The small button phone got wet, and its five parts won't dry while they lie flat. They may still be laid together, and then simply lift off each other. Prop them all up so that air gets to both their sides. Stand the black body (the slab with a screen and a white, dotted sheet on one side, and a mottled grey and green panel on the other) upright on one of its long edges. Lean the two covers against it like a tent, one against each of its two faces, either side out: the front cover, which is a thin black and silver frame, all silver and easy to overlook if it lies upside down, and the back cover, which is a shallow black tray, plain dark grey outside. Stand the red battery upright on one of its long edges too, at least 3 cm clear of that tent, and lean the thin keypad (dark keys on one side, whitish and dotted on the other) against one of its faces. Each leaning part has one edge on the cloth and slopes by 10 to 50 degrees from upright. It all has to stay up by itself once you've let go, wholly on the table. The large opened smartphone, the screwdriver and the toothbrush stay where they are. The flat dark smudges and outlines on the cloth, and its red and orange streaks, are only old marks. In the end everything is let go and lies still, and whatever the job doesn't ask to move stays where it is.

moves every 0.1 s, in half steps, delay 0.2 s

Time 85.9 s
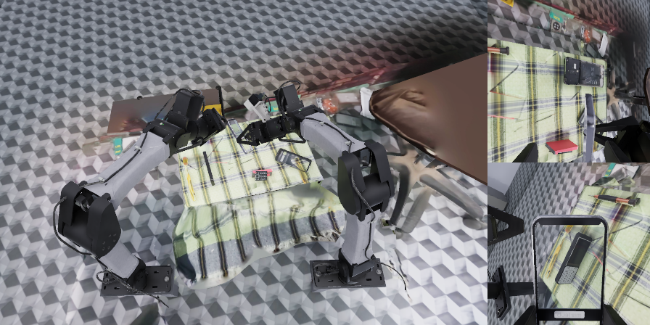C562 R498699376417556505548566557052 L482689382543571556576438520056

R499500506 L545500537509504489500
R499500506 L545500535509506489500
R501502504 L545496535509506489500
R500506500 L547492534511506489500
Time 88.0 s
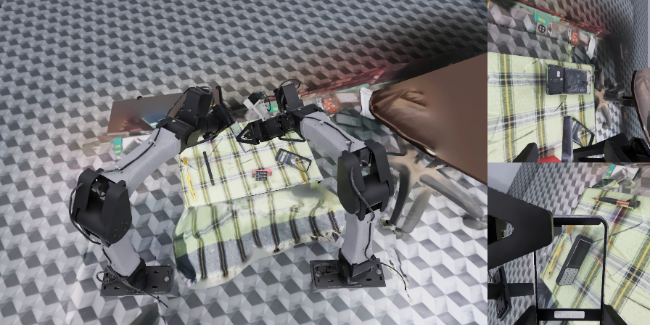C562 R498699377417556505548566558052 L489690389548566558572433516056

L496504499
L498504498
L498504498
L498504498
L498504498498500502460
L498504498498500502460
L498504498498500502463
L498504498498500502484
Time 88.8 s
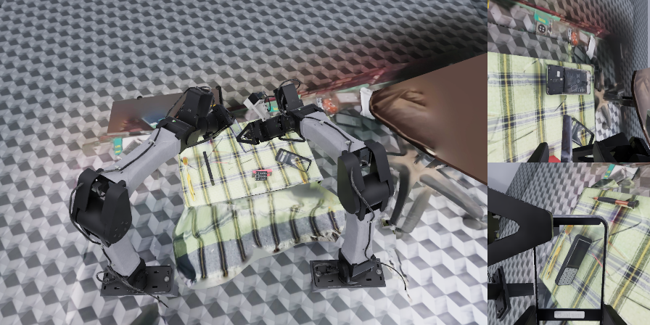C562 R498699377417556505548566558052 L489690389548566558572433516027

L500500500500500500493
L500500500500500500494
L500500500500500500494
R500500498500500502523
R500500498500500502523
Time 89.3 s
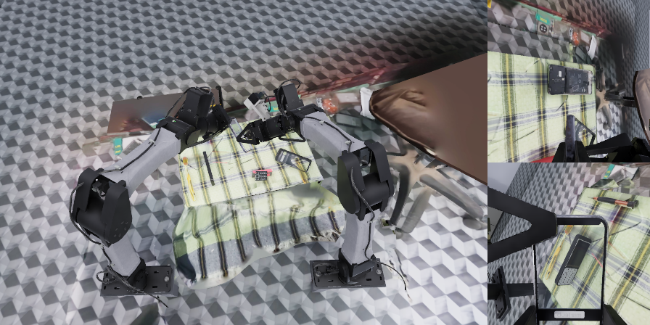C562 R498699377417556505548566558052 L489691389548566558573433517008

R500500498500500500518
hold
hold
hold
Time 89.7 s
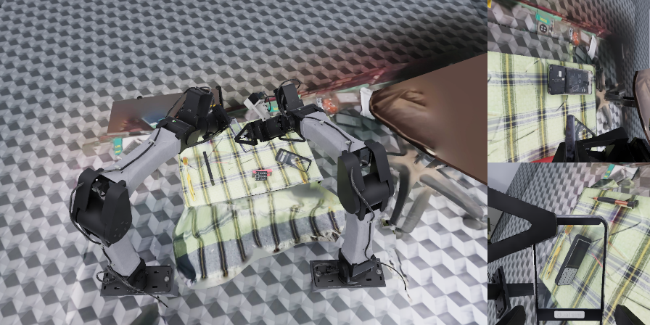C562 R498699377417556505548566558074 L489691389548566558573433517008

hold
R508494499
R516486500
R532476498
R548466496
R548462494503496496512 L492500497494502503494
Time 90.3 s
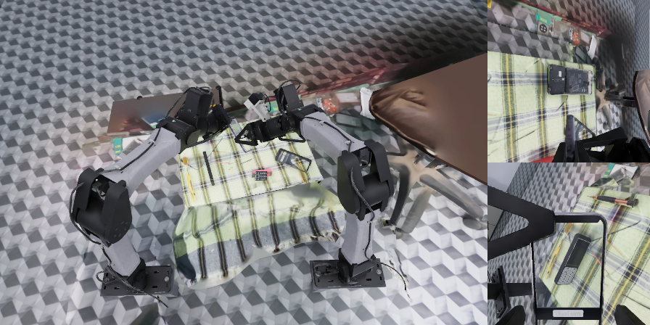C562 R499699377418556505549566557074 L489691389548566558573433517008

R537454487507492493512 L485502496487504506494
R539454491514486482506 L469526492475510509494
R544456494519484475500 L455552492468514514494
R554474497521482471500 L442584489462514517494
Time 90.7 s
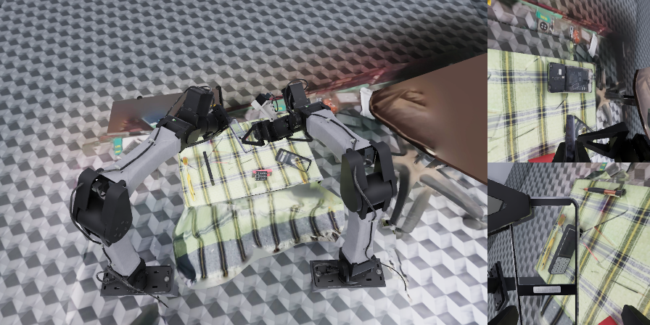C562 R505700377420559504551565557086 L489690389548567556573434517008

R564502494518482467500 L443602483462516517494
R563516492512484468500 L455592479466516514494
R566528494512484468500 L459582481469518512494
R566538498514482466500 L460578487473516509494
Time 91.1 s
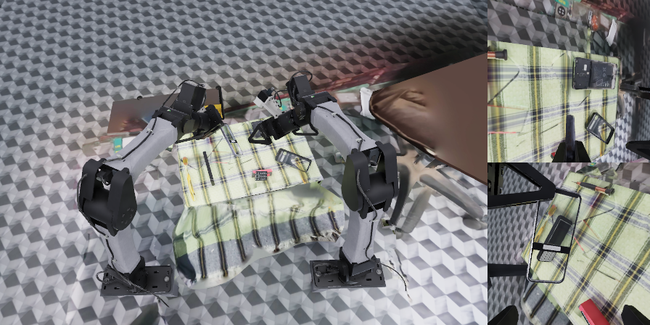C562 R511698378427568504553553567086 L481701390545578543578442524008

R564542500512484468500 L462570489475516507494
R566556500512484466500 L462572487475514507494
R570568497510482466500 L464570484473514507494
R566574494506484467500 L470558484477514507494
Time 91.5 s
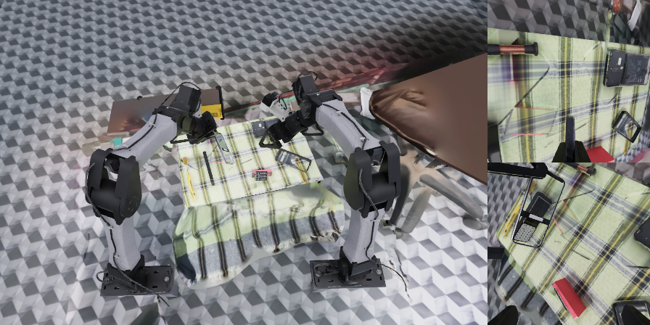C562 R519702378437577506554539575086 L475713390544584531582448526008

R568580493506484465500 L471552479475514507494
R564580496506484465500 L473544477477512507494
R558572499508484469500 L477538477476510505494
R549564506510484470500 L481528476480508504494
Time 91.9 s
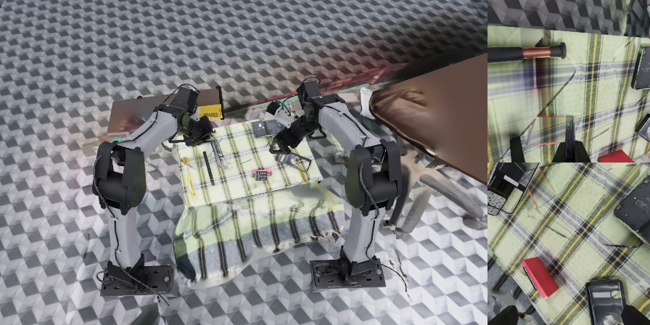C562 R528711378448585506553527580086 L472721391542588522585453526008

R543556507511484472500 L485518476484506502494
R535548510511486476500 L489510477486504502494
R531544506509488479500 L491508479488504502494
R525536505506492483500 L492506481490502501494
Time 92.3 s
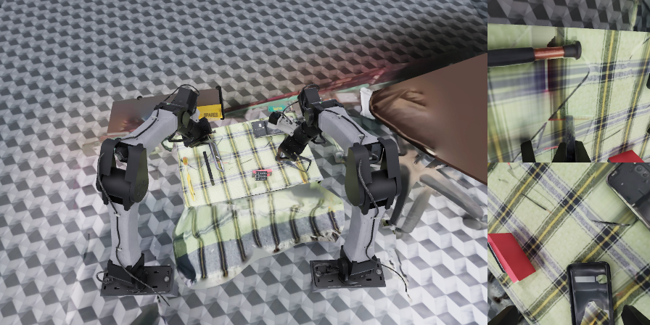C562 R534720377459591506550516585086 L470725390541590517586456526008

R521532505506492483500 L492508481490502499494
R517528504506492483500 L492508483490502499494
R516530502506490481500 L492508487492502501494
R516532500505490479500 L497506492
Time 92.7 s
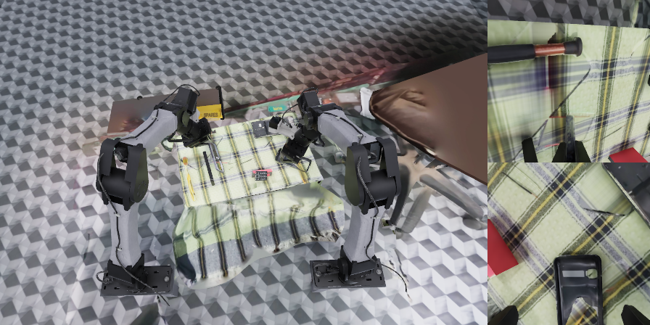C562 R537723378466594509548509587086 L470724389541590515586457526008

R514530500505490479500 L501502496
R510526499504492483500
R508520499500494488500
R506516499499496492500 L502498502
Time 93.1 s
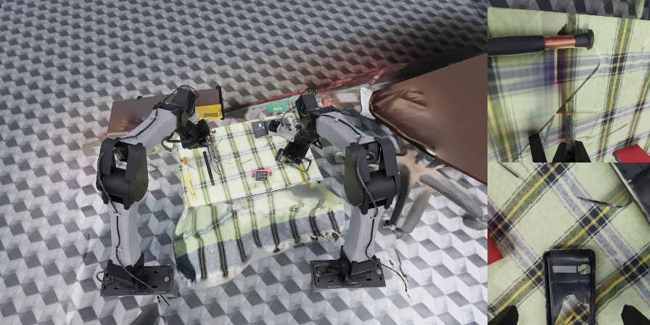C562 R539726379473596512545502589086 L469726388540591512587458527008

R504514498499498494500 L502498502
R504512498 L502498502
R503512496
R501510496
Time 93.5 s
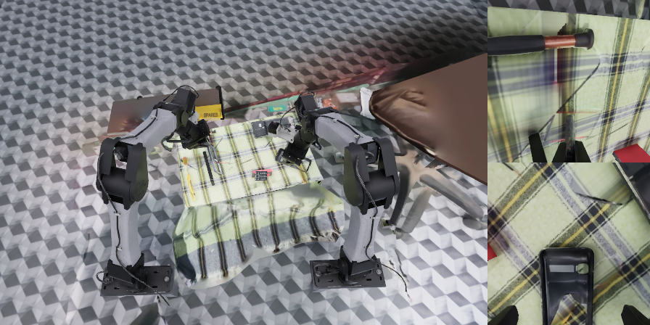C562 R540727379475596512544500590086 L469726388540591512587458527008

R501508496
R500504498
hold
hold
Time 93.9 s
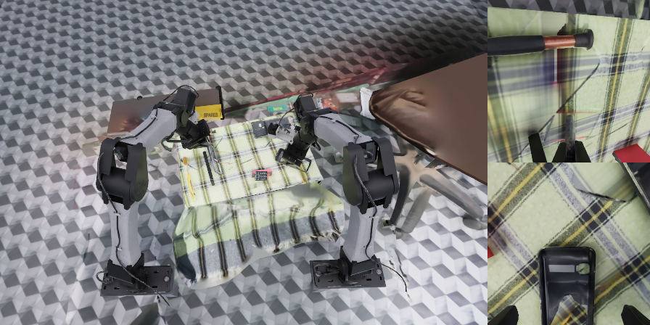C562 R540728379476596512543499590086 L469725388540591512587458527008

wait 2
L496502501
L494508499
L492512497
L489516495
L489518495
L489520495
L489520495
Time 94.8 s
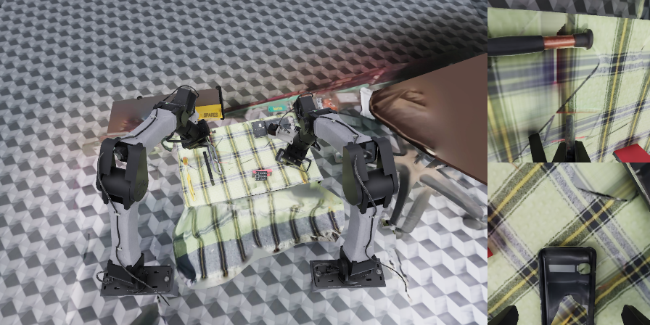C562 R540729379477597512543499590086 L469726388540591512587458526008

L491520495
L491518495
L491518495
L492516497
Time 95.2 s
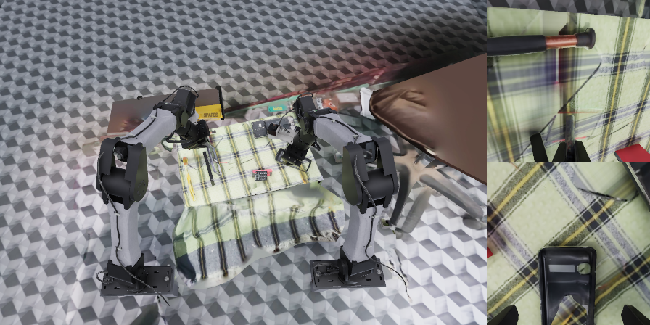C562 R540729379477597512543499590086 L468726387540591512587458526008

L492514499
L494512499
L496506501
hold
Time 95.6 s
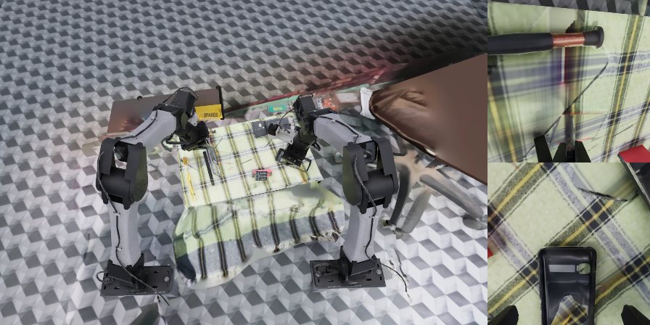C562 R540729379477597512543499590086 L468728387540591511587458527008

hold
hold
hold
hold
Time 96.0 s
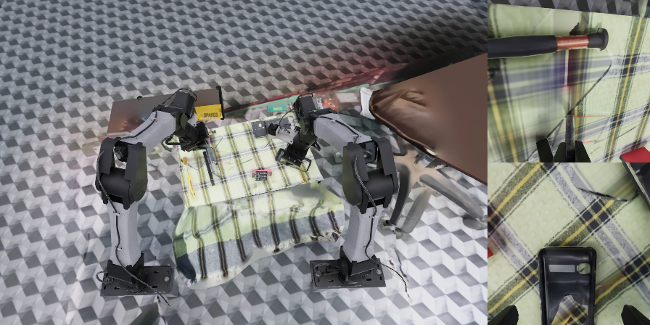C562 R540729379477597512543499590086 L467728387540591512587458526008

L500500498
L500502498
L500504498
L500504500
hold
L500504500
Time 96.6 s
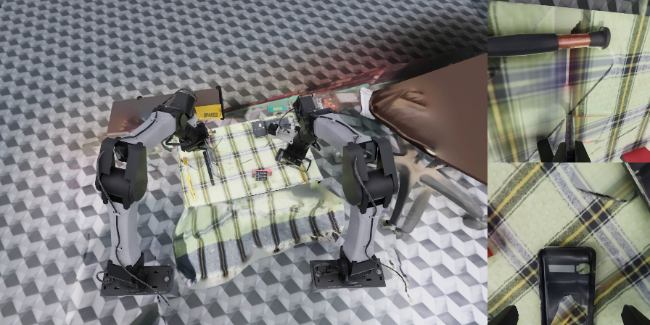C562 R540728379477597512543499590086 L467729387540591512587458527008

hold
hold
L500504500500500500540
L498504500500500500540
L500502500500500500534
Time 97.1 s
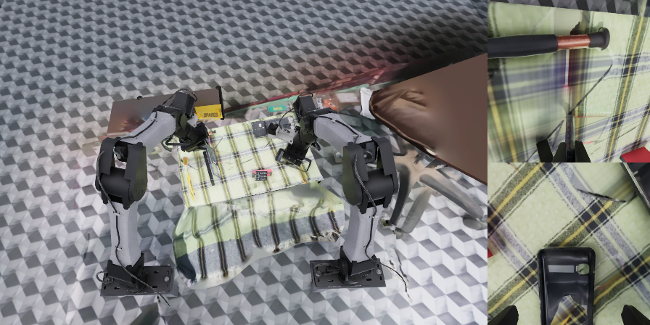C562 R540728379477596512543499590086 L467729387541591512587458527013

L500500502500500500507
hold
hold
hold
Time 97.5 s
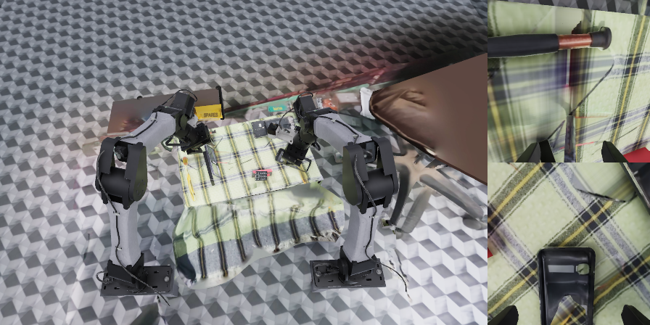C562 R540728379477596512543499590086 L467729387541591512587458527052

hold
L496494502
L493486505
L489476505
L485466506
L483452508
L483444506
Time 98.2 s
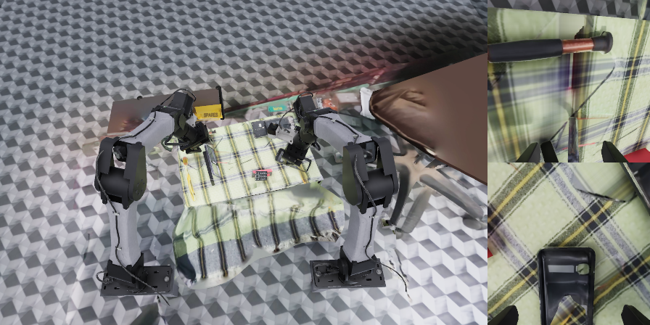C562 R540728379477596512543499590086 L466729388541590513587457526052

L478434503
L476428501
L481444494
L491462489
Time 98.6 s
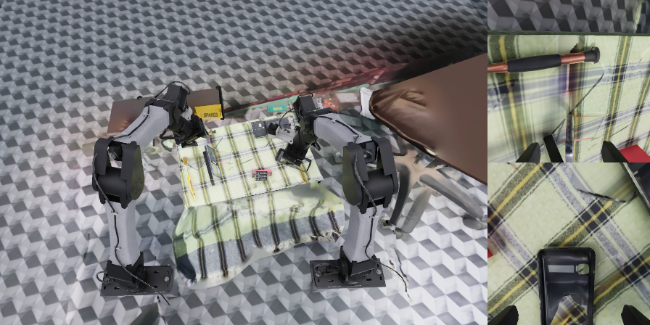C562 R540728379477596512543499590086 L463722391541590514586457526052

L498478482494502501500
L502482484
L502480488
L503480490
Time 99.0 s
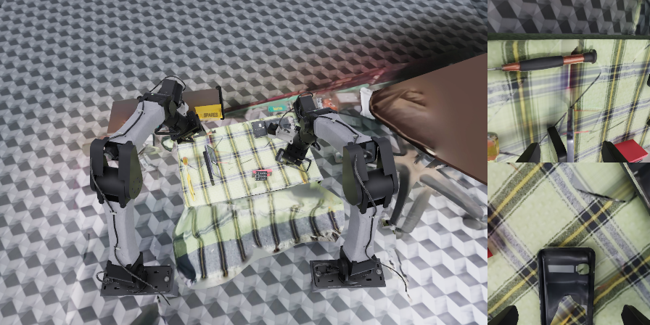C562 R540728379477596512543499590086 L461719391540590514586457526052

L505480491
L506480497
L504482499
L502482502
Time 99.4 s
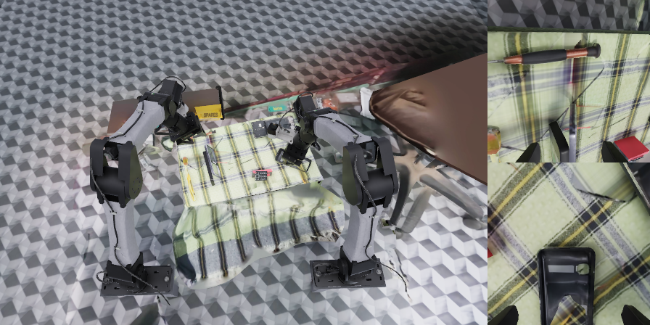C562 R540728379477596512543499590086 L460719390540591511587458527052

L500486502
L502486502
L501488504
L500490502
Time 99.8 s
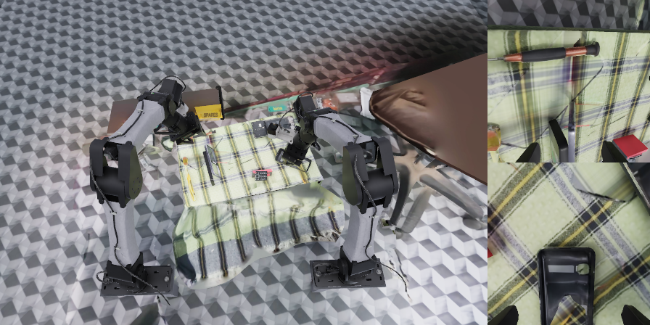C562 R540728379477596512543499590086 L460718390540591511587458527052

L500496502
hold
hold
hold
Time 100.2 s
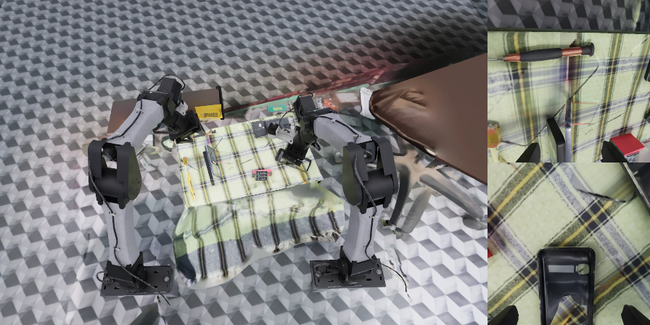C562 R540728379477596512543499590086 L461716390541591512587458527052

R500514498
R499526496500498500500
R499526494
R499532494
R501534492
R501538492
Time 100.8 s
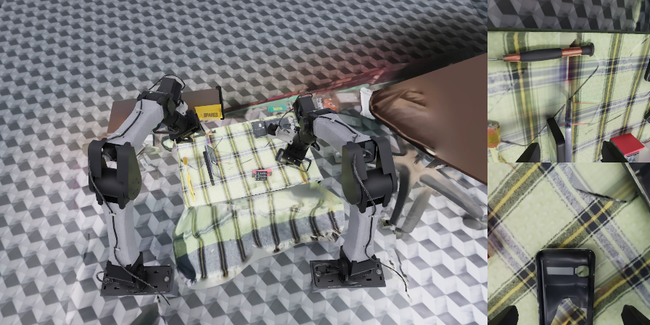C562 R540729379477597512543499590086 L461716390541591513587458527052

R501534492
R501534492
R501532492
R503532490
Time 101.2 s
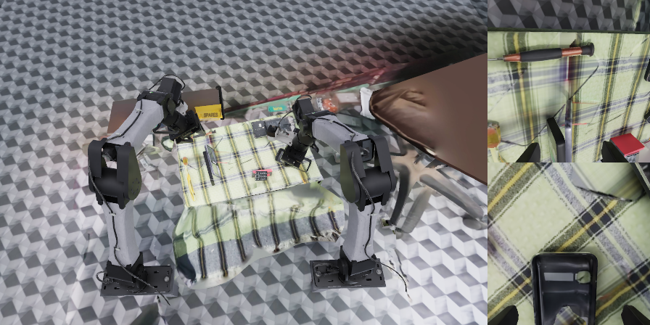C562 R540732379477597512543499590086 L461716390541591513587458527052

R503530490
R503526490
R501522490
R501520490
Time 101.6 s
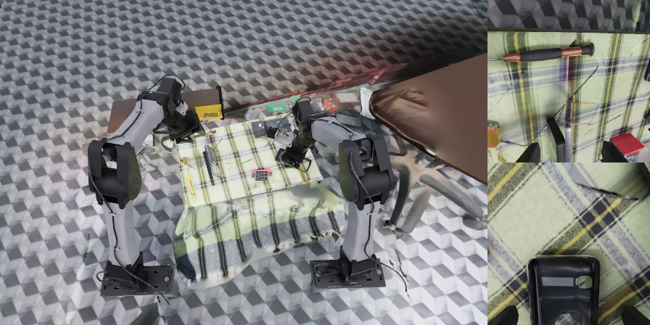C562 R540735379477597512543499590086 L461716390541591513587458527052

R502520488
R502520488
R502520488
R503514490
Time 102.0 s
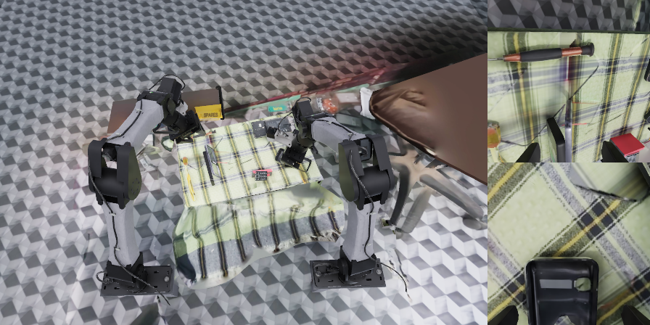C562 R540735380477596512543499590086 L461716390541591513587458527052

R501506496
hold
hold
hold
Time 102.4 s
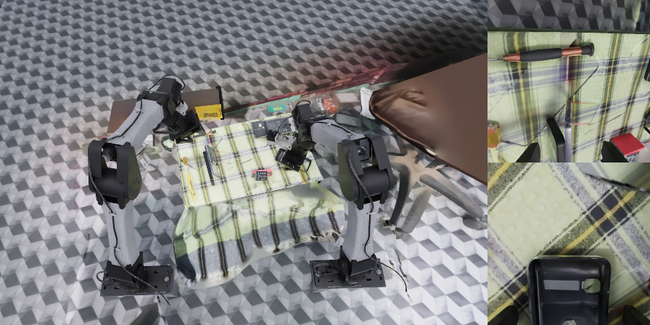C562 R540737378477597511543500590086 L461716390541591513587458527052

R500500500500500500460
R500500500500500500460
R502500498498500498471
R502500498498500498486
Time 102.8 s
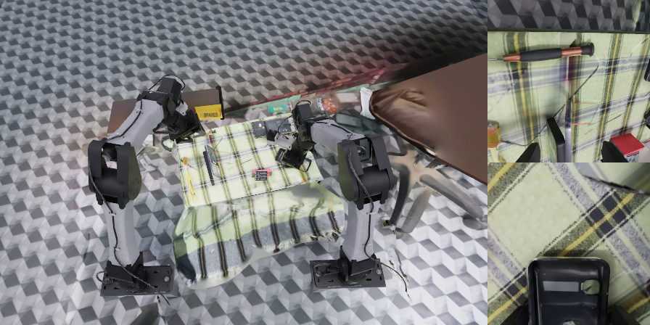C562 R540737378476596512542499591061 L461716390541591513587458527052

R502500498498500498486
R502500498498500498486
R502490498
R502480498
R502460500
R502440500
R497430504493510509490 L493500491502498500500
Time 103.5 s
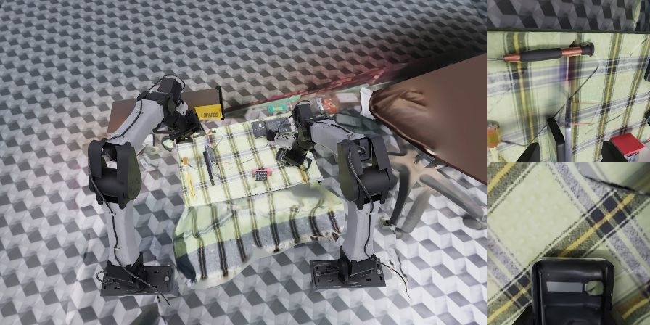C562 R540737378476597511542500591054 L461716390541591513587458527052

R493422509486520520490 L486496482504496501500
R477418509482528531490 L485488464506496501500
R464420503474534536490 L491468463516496500500
R445424497469536538490 L495448462524494499500
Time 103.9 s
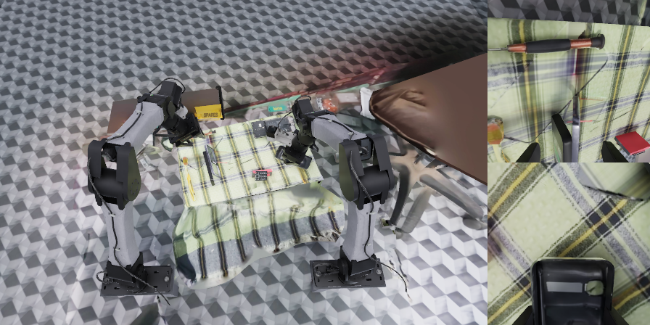C562 R539732379474596508544505589054 L460719386540591509587459528052

R431428493463536541490 L499444462526492501500
R420434492461536541490 L507444461527490503500
R416436490459536540490 L515448460527490503500
R432448486468526530490 L513462478521492503500
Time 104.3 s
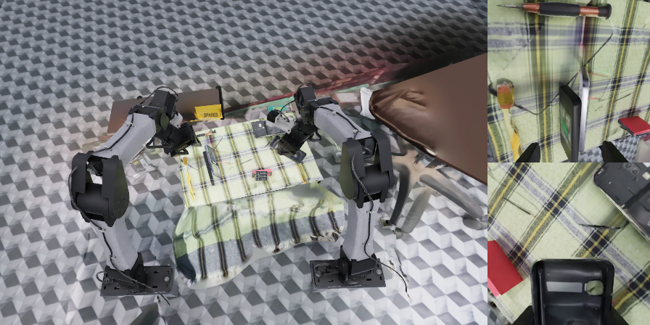C562 R532722381460591504556521580054 L458714376541590514586457528052

R426442491468526532490 L515458476521490503500
R423438494466530535490 L520454469523488505500
R419434500466532535490 L530450452523486505500
R419436500468530534490 L538438453525486503500
